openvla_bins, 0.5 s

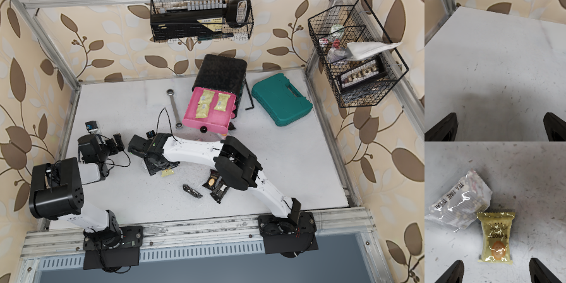R -189 84 1001, -11 21 97, 91 -38 19, 64. L -424 -10 1050, -12 -47 87, 97 -25 0, 90. Camera 969, -1 -50 -87

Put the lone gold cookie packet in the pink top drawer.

127 136 147 129 127 126 159 128 128 128 128 128 128 255
